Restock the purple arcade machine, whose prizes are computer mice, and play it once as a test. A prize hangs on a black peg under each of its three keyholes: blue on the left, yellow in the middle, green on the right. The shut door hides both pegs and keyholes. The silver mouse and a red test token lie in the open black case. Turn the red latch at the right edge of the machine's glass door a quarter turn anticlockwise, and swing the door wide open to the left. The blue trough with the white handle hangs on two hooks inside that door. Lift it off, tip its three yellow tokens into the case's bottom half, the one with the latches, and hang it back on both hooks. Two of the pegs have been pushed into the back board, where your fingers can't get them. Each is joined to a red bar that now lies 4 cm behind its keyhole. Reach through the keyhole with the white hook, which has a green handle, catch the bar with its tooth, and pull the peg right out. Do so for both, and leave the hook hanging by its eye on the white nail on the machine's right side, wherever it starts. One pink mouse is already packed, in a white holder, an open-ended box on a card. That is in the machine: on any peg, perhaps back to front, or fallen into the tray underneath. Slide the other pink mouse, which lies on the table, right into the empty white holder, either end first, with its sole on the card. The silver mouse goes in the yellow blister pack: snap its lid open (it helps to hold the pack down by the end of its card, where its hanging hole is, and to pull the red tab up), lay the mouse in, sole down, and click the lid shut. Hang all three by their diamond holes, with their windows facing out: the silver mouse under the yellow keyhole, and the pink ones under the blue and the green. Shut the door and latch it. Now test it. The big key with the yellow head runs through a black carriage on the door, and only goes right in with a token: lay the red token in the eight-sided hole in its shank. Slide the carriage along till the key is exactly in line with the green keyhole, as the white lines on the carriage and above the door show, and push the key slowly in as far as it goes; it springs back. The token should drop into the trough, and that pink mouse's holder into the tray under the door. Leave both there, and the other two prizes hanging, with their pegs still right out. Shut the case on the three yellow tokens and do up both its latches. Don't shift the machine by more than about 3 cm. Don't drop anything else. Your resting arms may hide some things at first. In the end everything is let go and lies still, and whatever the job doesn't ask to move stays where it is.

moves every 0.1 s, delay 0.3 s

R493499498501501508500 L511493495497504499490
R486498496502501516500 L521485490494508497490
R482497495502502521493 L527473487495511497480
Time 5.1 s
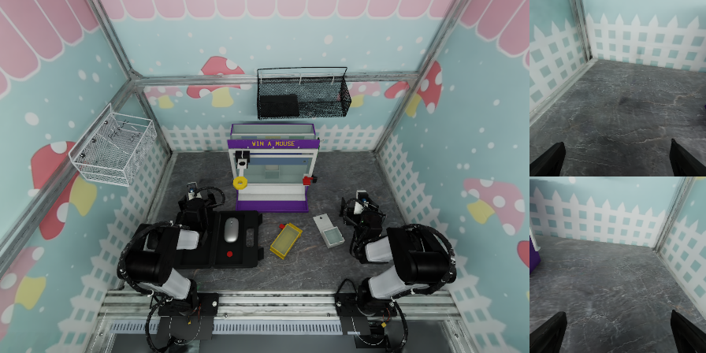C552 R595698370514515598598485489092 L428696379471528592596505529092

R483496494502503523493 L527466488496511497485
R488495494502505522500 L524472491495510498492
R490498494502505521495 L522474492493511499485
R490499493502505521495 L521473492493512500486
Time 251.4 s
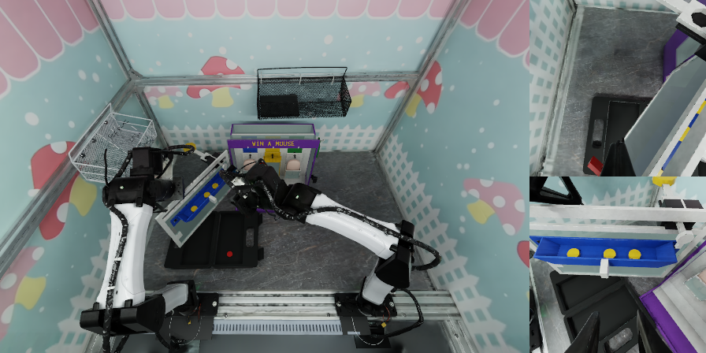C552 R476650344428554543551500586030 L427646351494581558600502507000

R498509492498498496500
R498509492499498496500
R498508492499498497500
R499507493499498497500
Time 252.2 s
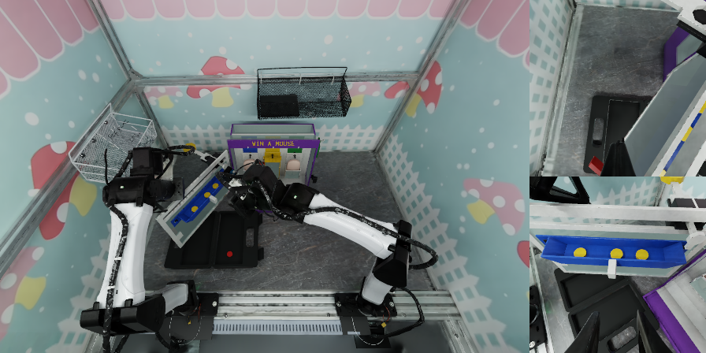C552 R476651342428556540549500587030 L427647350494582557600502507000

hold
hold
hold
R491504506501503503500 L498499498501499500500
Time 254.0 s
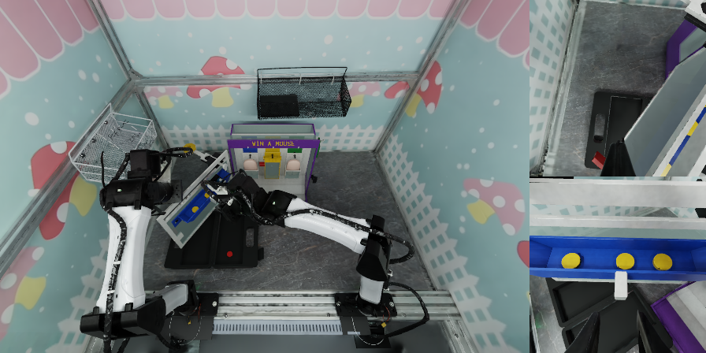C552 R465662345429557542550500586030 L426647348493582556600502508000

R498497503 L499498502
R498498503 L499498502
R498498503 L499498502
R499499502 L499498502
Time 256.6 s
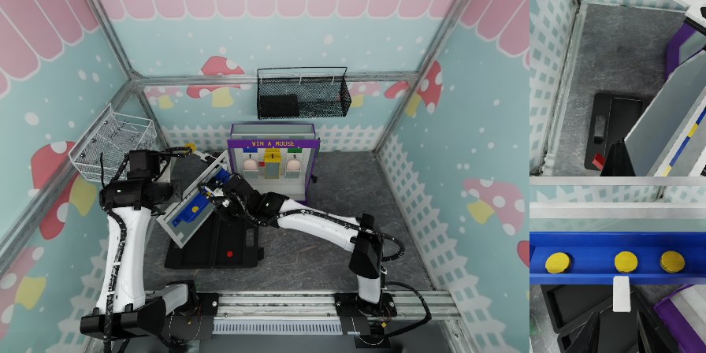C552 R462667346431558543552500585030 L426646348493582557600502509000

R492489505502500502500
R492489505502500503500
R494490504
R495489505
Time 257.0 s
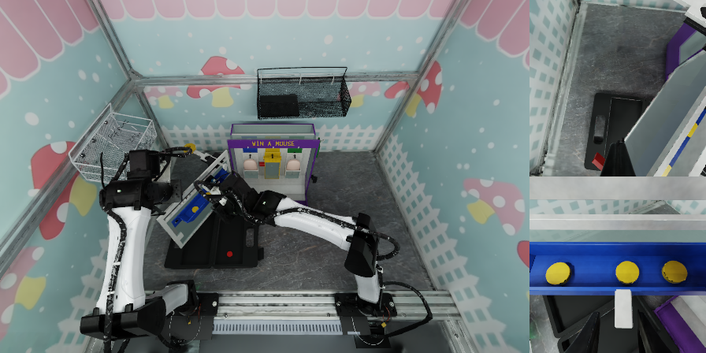C552 R460666347430558543552500585030 L426646348493582557600502509000

R496488505502500503500
R497487504502500503500
R497487504502500503500
R497489503
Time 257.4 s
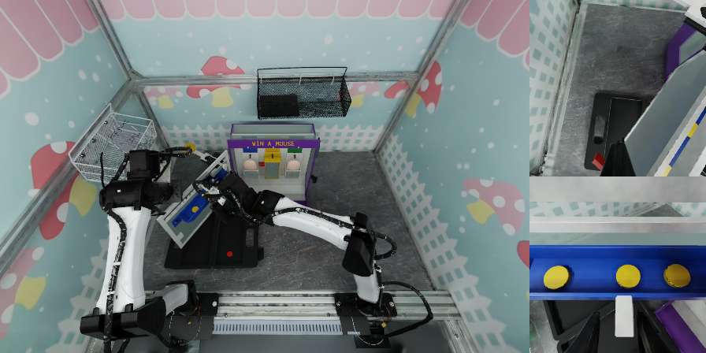C552 R459667347431558543552500585030 L426646348493582557600502509000

R498494502
R499499501
hold
hold
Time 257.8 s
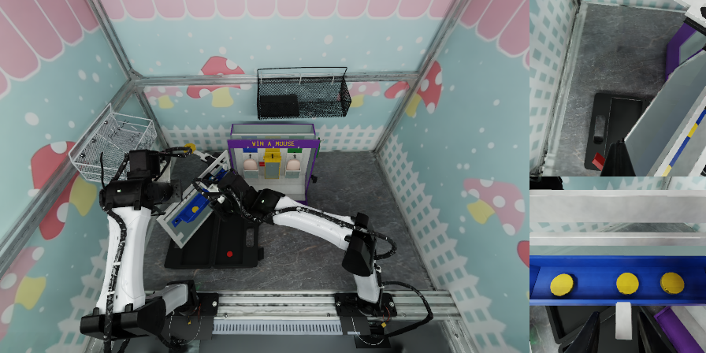C552 R458664348429556543552500585030 L426646348493582557600502509000

R500500502
R500500504
R500500504
R501499503
R502499503
R502499502
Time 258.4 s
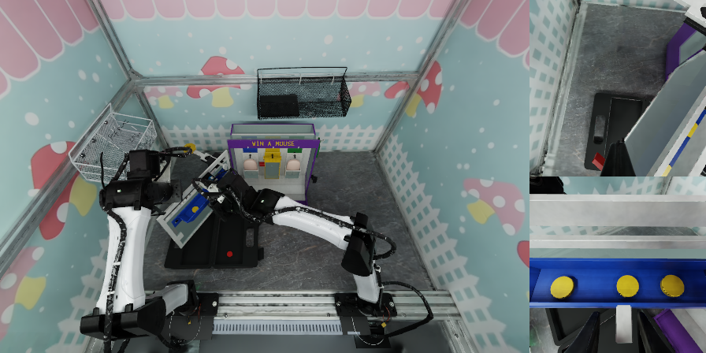C552 R458664349429555543552500585030 L426646348493582557600502509000

R502499502
R501499501
hold
hold
hold
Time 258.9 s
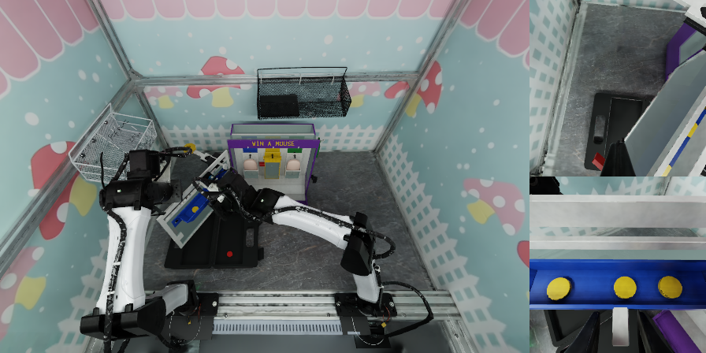C552 R458664349429555544552500585030 L426646348493582557600502509000

R501499500499499500470
R501499500500499500470
R501500500500500499489
R499500498499499500489
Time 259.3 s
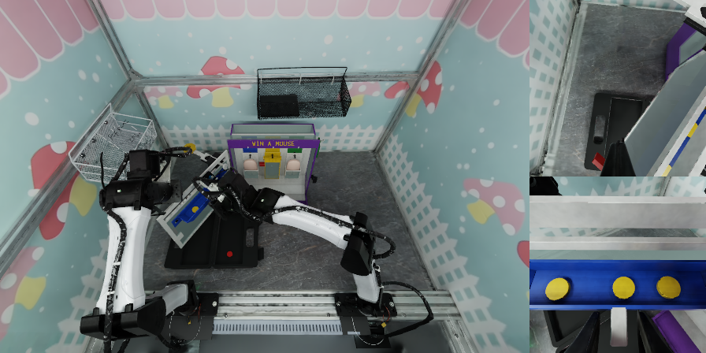C552 R458664349429555544552500585012 L426646348493582557600502509000

R500500498499500500489
R499500498
R499500498
R500498498499500499490
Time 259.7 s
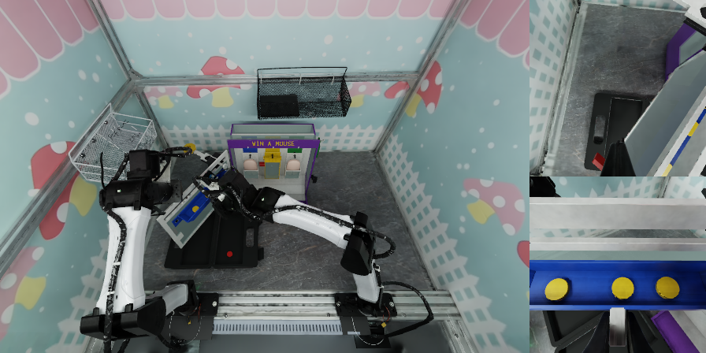C552 R458664350429555544552500585012 L426646348493582557600502509000

R501496498
R501493499
R500489500500500501490
R500489501
R500490501
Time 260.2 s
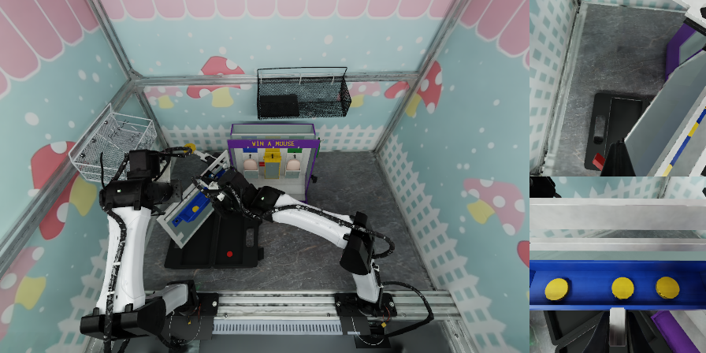C552 R459663350430557543552500585012 L426646348493582557600502509000

R499491501
R499491501
R499491501
R499491501
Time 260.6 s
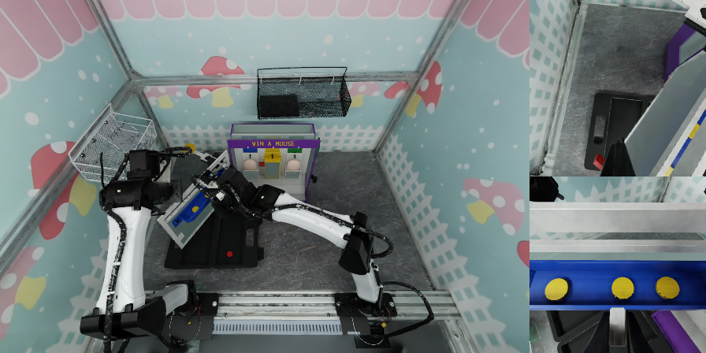C552 R459663349430558542552500586012 L426646348493582557600502509000

R499492501
R499492501
R499493501
R500493501
R500494501
R500494501
R499494501
R500495501
R500495500
R500495500
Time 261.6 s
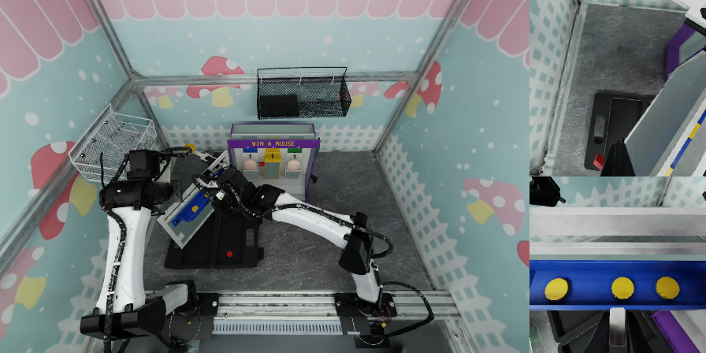C552 R458662349430557542552500586012 L426646348493582557600502509000

R500495500
R500495501
R500496501
R500496500
R500496500
R500496500
R500496500
R500497500
R500497500
R500497500
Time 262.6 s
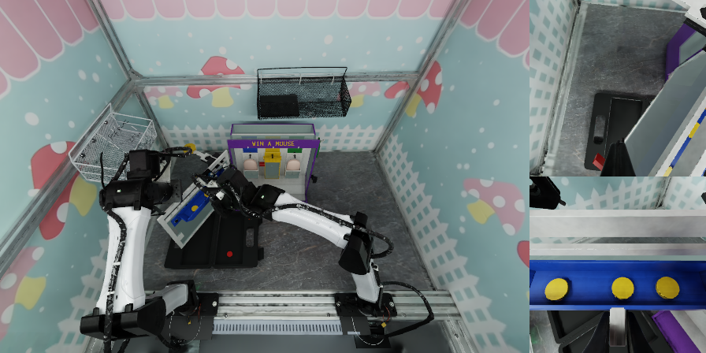C552 R458662349429557542552501585012 L426646348493582557600502509000

R501497500
R501499500
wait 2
R502500500
R504499499502500500490
R507500497
R509501496
R508502496
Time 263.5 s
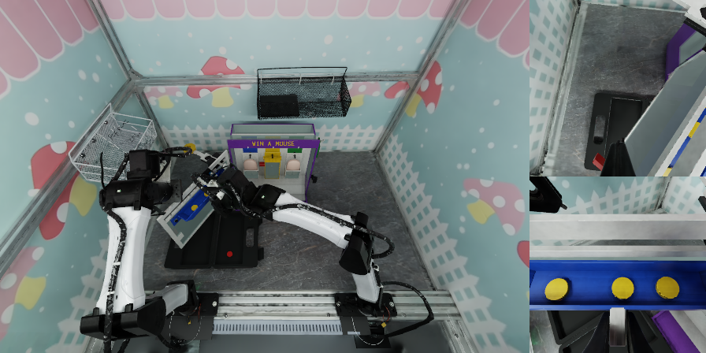C552 R458661349429556543552500585012 L426646348493582557600502509000

R505502498
R503502499
R502502500
R502502500
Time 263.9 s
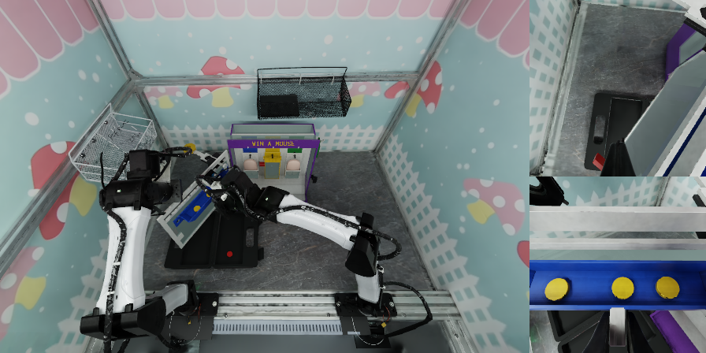C552 R461661348429555544552500585012 L426646348493582557600502509000

R502502500
R502502500
R502502500
R502502501
R502502501
R501502500
R501502500
R501502500
R502502501
R501502500
R501502500
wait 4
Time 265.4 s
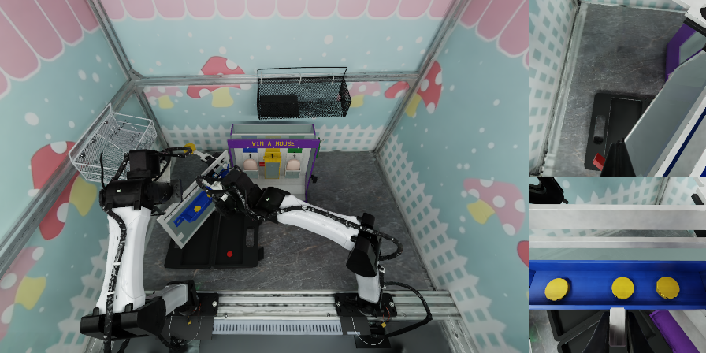C552 R461661349429555544552500585012 L426646348493582557600502509000

hold
R503502497
R506503495500499501490
R512503486500497502490
R515502478499494503490
R512508470499488504490
R506516463498482505490
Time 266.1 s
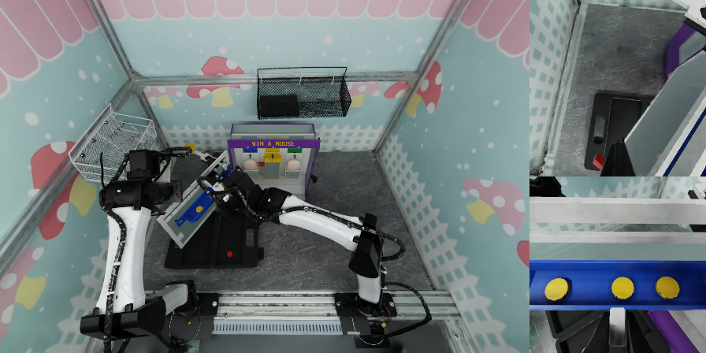C552 R464662347430555545553498585012 L426646348493582557600502509000

R498519468498482505490
R494527466497480503490
R493529465497479503490
R495527465497481503490
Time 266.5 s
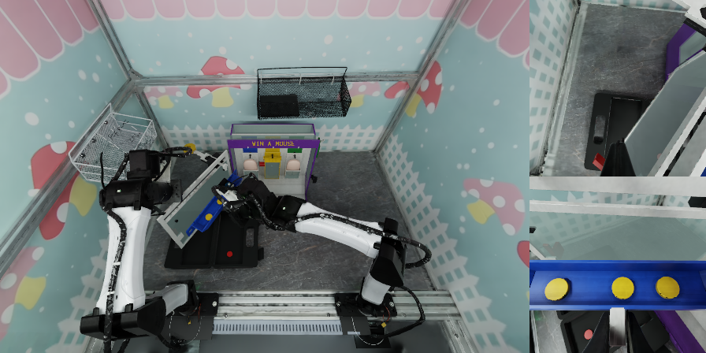C552 R471664340425554539545499589012 L426646348493582557600502509000

R496527463497481503490
R495527461497481504490
R494524463497483504490
R495528462496483503490
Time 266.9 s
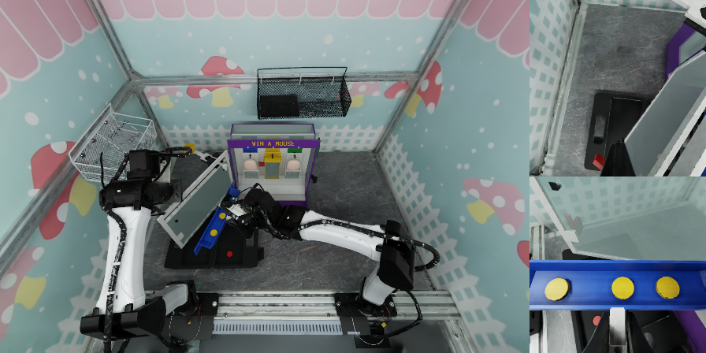C552 R472674333421555527532500595012 L426646348493582557600502509000

R495530461497484503490
R495525466497486503490
R495528467496487502490
R494526471496488502490
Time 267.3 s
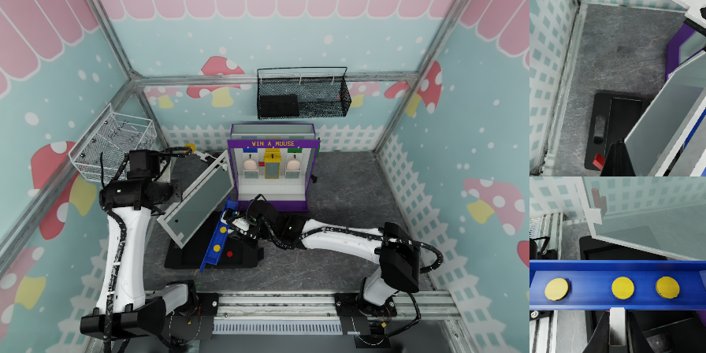C552 R473682325418554516520502598012 L426646348493582557600502509000

R495529472496489501490
R496531473495490500490
R495527477495491499490
R497527480495492498490
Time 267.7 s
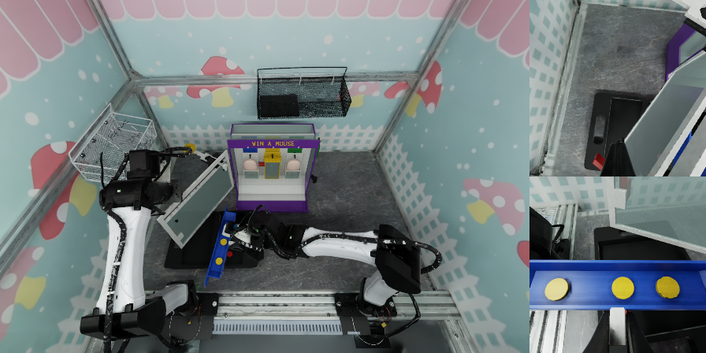C552 R473688319416553510513502599012 L426646348493582557600502509000

R499527482495493497490
R501531482495494496490
R502532481494494495490
R501530482495494496490
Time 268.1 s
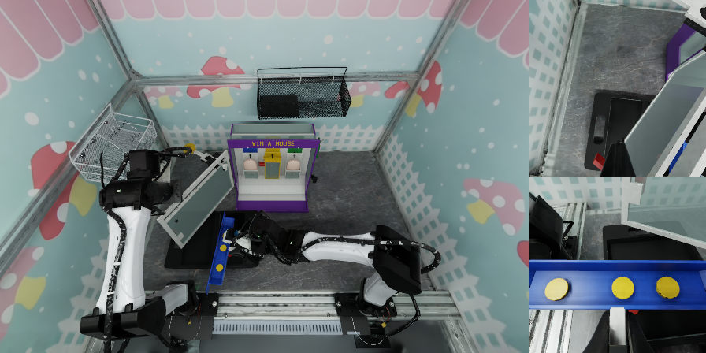C552 R473690316415551507509502600012 L426646348493582557600502509000

R501529483495494496490
R501529483495494496490
R501527484494494496490
R500525485495494496490
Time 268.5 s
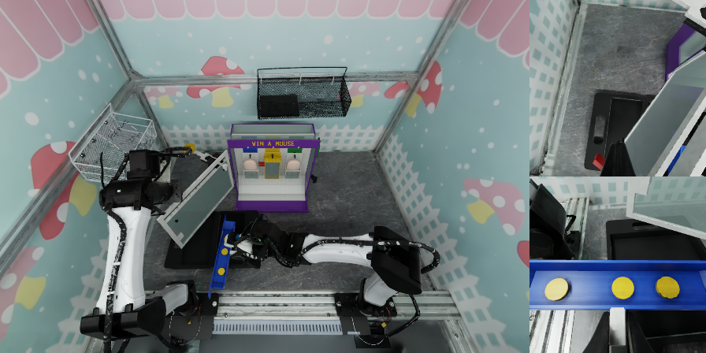C552 R474693314415552506508502600012 L426646348493582557600502509000

R499524486495495496490
R499523487495495496490
R499524487494495495490
R500524487494495495490
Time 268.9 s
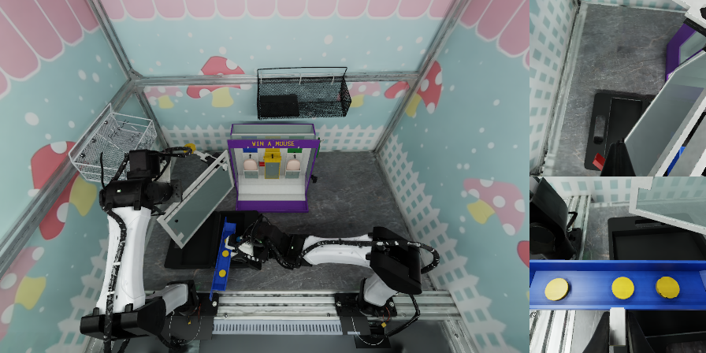C552 R474694313415552505507502600012 L426646348493582557600502509000

R501522488495496495490
R501514491496497497490
R500505496
R500500499
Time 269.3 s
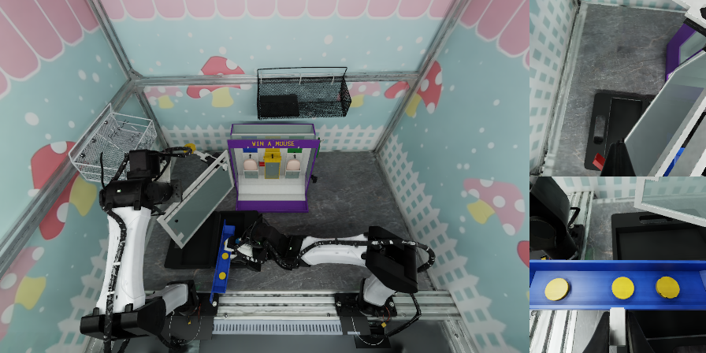C552 R474699311417555501504505600012 L426646348493582557600502509000

hold
hold
R500499502
R500499502
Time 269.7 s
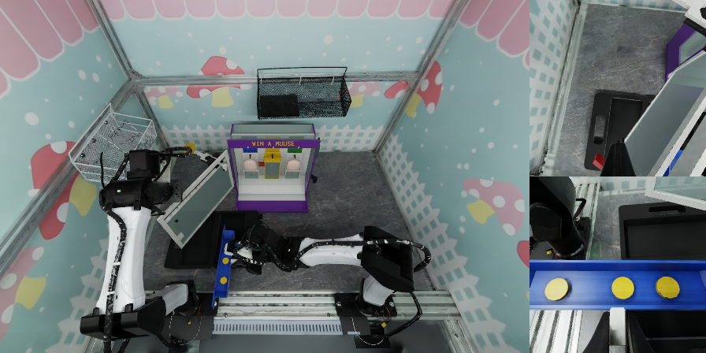C552 R474700309417556498502507600012 L426646348493582557600502509000

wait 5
R498501500493501500490
R497502499485501501490
R496499498478500501490
R496494500475500501490
R495483501473500502490
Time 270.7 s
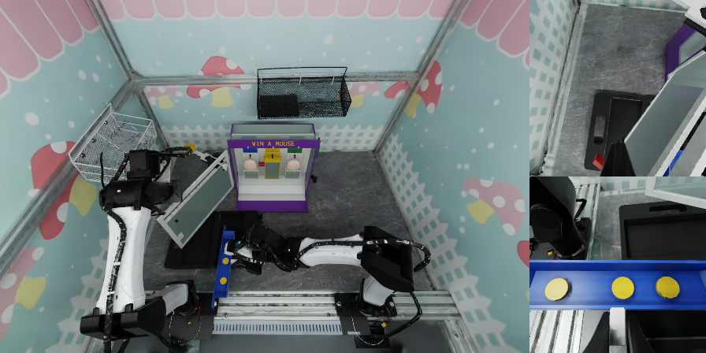C552 R474701309417556496503512599012 L426646348493582557600502509000

R496477500472499502490
R498477498470498501490
R500479497469498500490
R501482498469498499490
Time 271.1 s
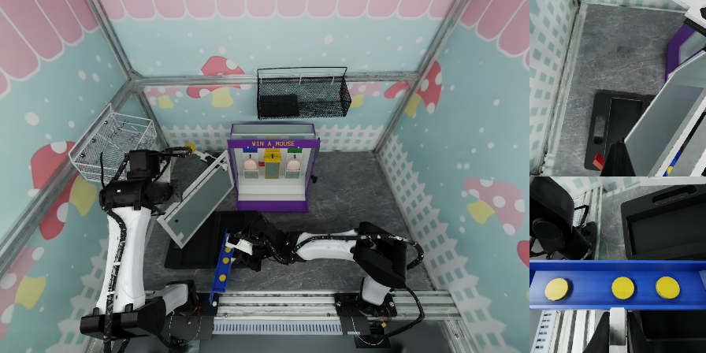C552 R474700309416552485505536593012 L426646348493582557600502509000

R501482499470498499490
R500481502472497500490
R500479503473497501490
R499478504474496503490
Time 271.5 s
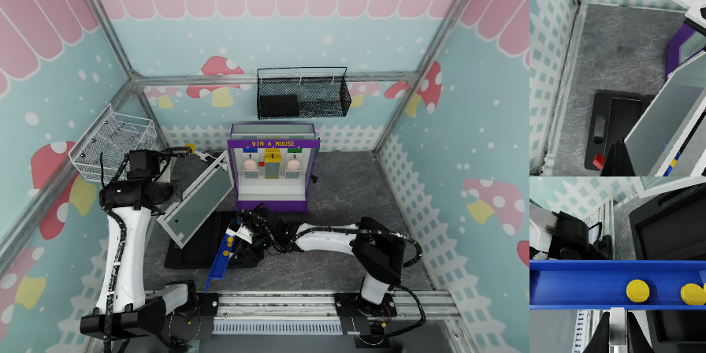C552 R473694310415545472506561579012 L426646348493582557600502509000

R499478505474496503490
R499479509475496504490
R498478512476496504490
R499479513478497504490
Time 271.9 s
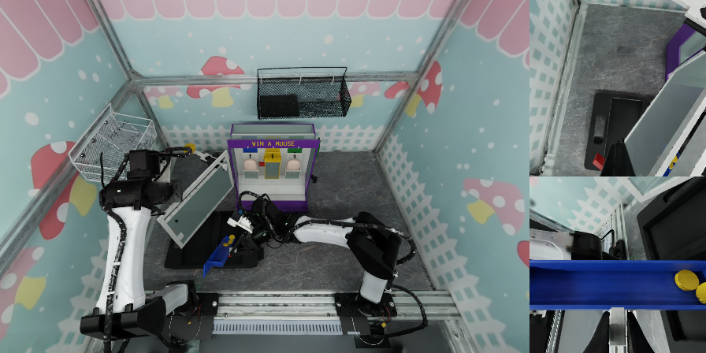C552 R473690312415536462506579561012 L426646348493582557600502509000

R499481511480497504490
R499484508483496504490
R499487506488496503490
R499493504491497502490
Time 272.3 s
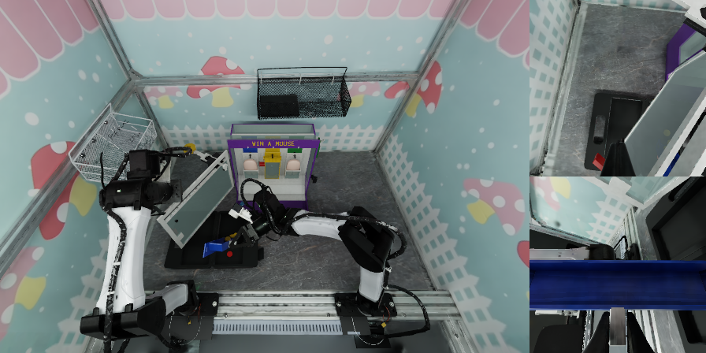C552 R473685316414524456505591541012 L426646348493582557600502509000

R500498503493497501490
R501503503493498500490
R501507504492498499490
R501506504494499500490
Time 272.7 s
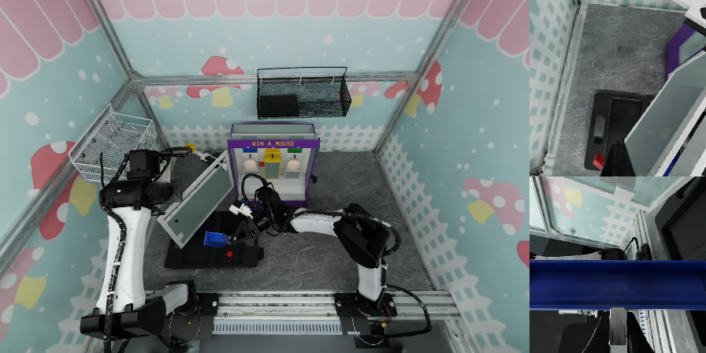C552 R473683317414517452502595531012 L426646348493582557600502509000

R502504503496499500490
R502502501
R502502500
R502503500
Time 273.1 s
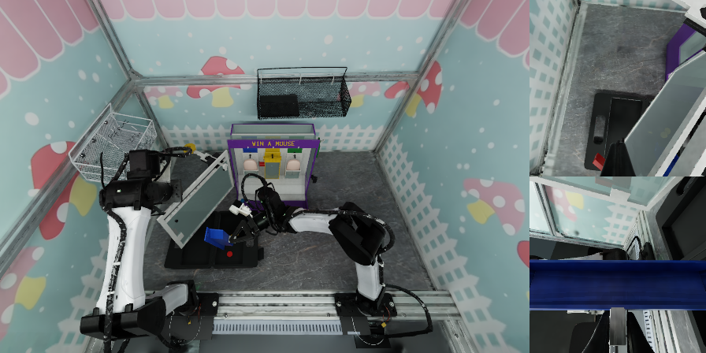C552 R472684319414515451503597525012 L426646348493582557600502509000

R502504500
R502504500
R502504500
R501503500
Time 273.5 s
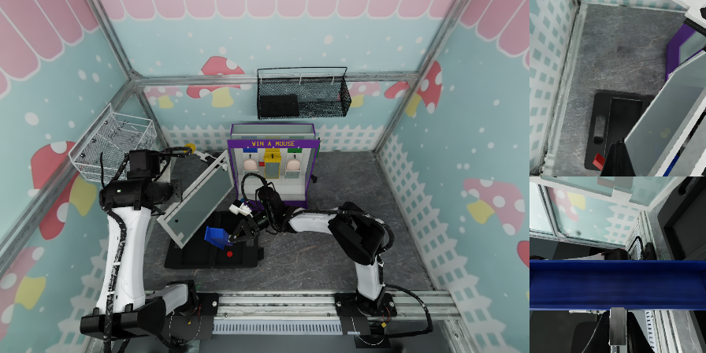C552 R473684318414514450502597524012 L426646348493582557600502509000

R501503499
R501502499
R501502499
R501502499
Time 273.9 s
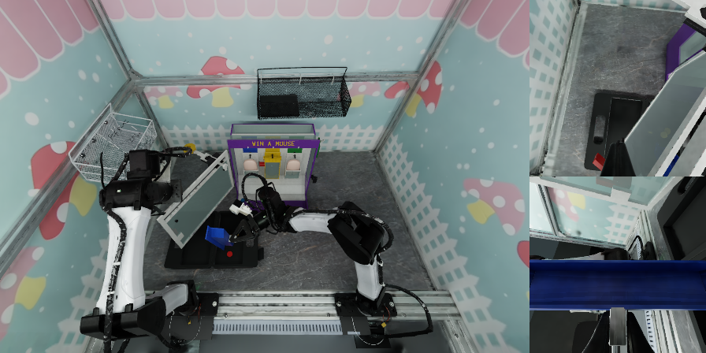C552 R473684319415514450502597523012 L426646348493582557600502509000

hold
hold
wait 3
R500495503508502498490
R500490505515505495490
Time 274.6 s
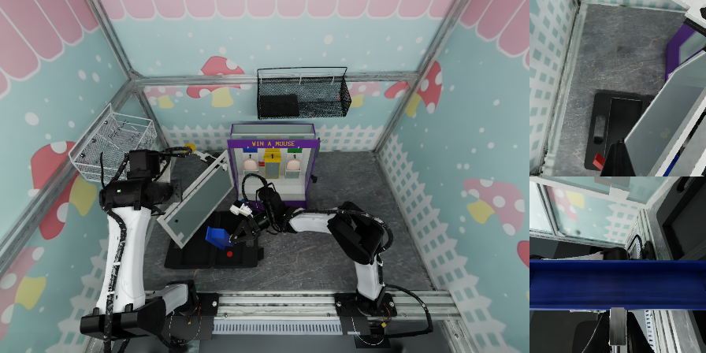C552 R473685318415514450502597524012 L426646348493582557600502509000

R500483508522508494490
R499473510527510494490
R500471511529510493490
R500472511530510493490
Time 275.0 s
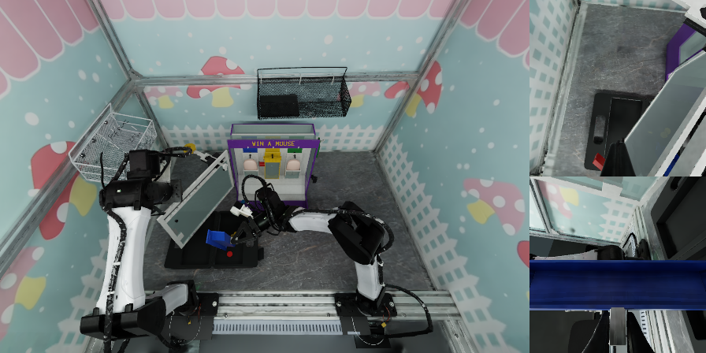C552 R474686319414522453507595531012 L426646348493582557600502509000

R499475509530509492490
R500476508530509492490
R500475510530509493490
R500473512530510493490
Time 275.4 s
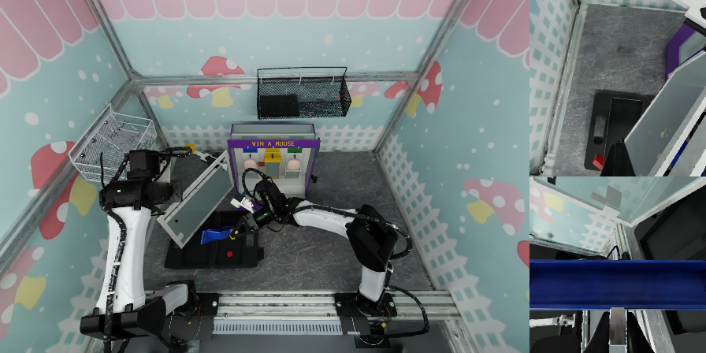C552 R474681324413538468517583553012 L426646348493582557600502509000

R500470513531510494490
R499466514532511495490
R499463515532511496490
R499461517532512497490
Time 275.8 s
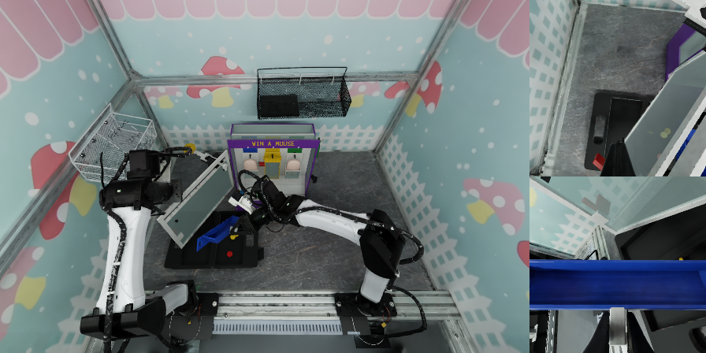C552 R474679326416553485529565571012 L426646348493582557600502509000

R499459519532512497490
R500457519532512498490
R500456518532512498490
R501455517532512499490
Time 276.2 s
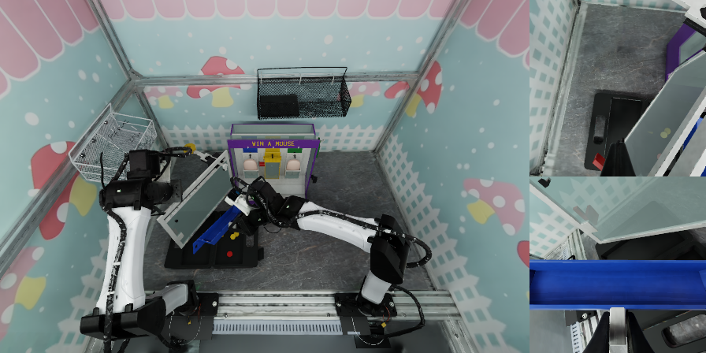C552 R473676329420560503537544582012 L426646348493582557600502509000

R498458517530511498490
R495462518529510498490
R492463520522509501490
R491469520515507503490
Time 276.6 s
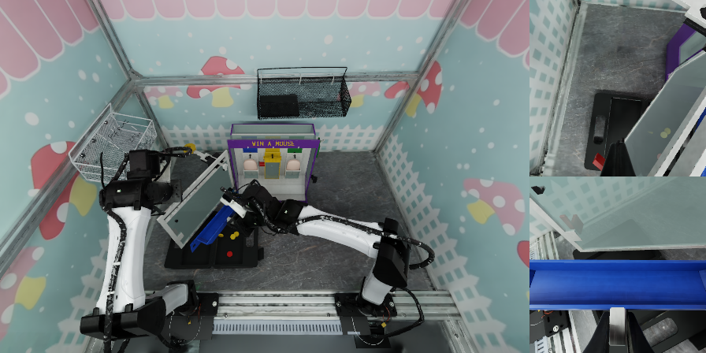C552 R473672333426562526545516588012 L426646348493582557600502509000

R490476519509506504490
R490480517506505504490
R490480516505505505490
R491478515504505505490
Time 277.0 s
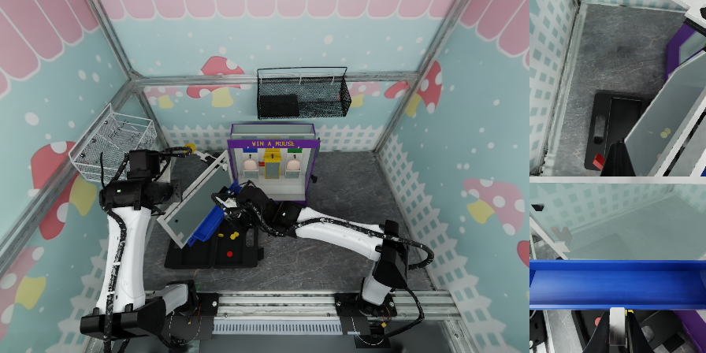C552 R471667337428559538548501588012 L426646348493582557600502509000

R491476514504505506490
R492476514504505506490
R495479513504505505490
R497481511503505505490
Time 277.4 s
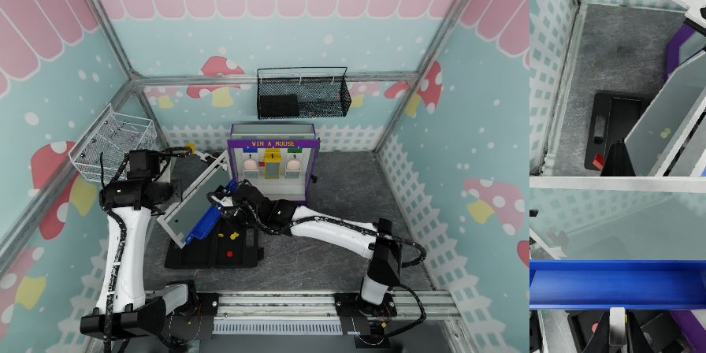C552 R468667339428558539548501588012 L426646348493582557600502509000

R498481510503504504490
R498481509503504504490
R498481509503504504490
R498482508503504504490
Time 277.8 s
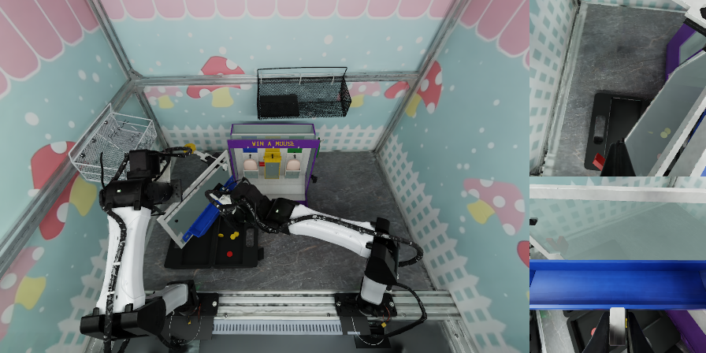C552 R467666340428557539548501588012 L426646348493582557600502509000

R498485507503504504490
R499491506502503503490
R500494504501502502490
R499495502
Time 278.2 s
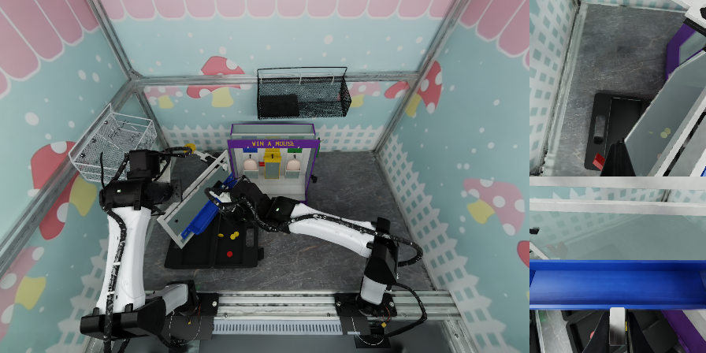C552 R467663341428555541549500587012 L426646348493582557600502509000

R499496501
R499496500
R499498500
hold
